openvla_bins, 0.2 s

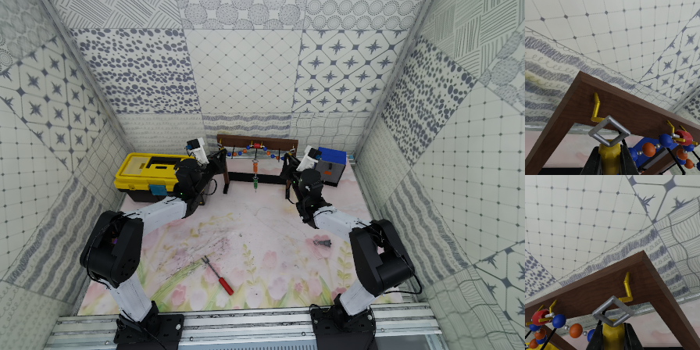R 98 -66 833, -24 -77 59, 78 21 59, 14. L -150 -84 843, 42 -70 58, 75 -9 -66, 14. Camera 876, 2 -64 -77

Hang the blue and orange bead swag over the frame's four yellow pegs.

130 126 130 128 128 128 0 128 126 130 128 128 128 0
